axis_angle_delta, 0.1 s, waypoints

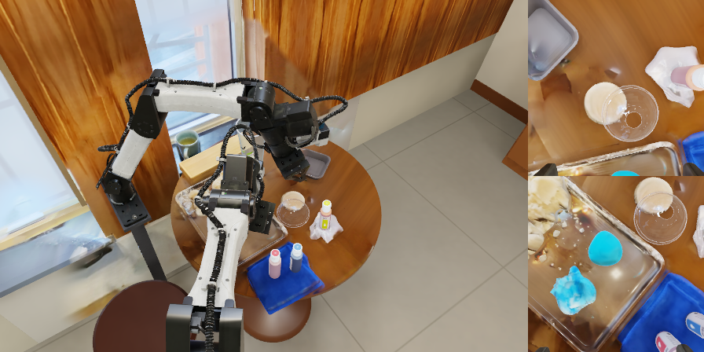R 218 -44 192, 38 37 -84, 67 -74 -3, 74. L 392 21 186, 37 -7 -92, -22 -98 -1, 74. Camera -37 -503 944, 35 54 -76, 84 -54 0

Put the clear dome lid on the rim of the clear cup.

right position: 0.0 0.0 0.1; rotation: 0.65 -0.52 0.56 0.7; gripper: 7.4
left position: -1.8 -1.1 -7.1; rotation: 0.18 0.95 -0.27 7.2; gripper: 9.4
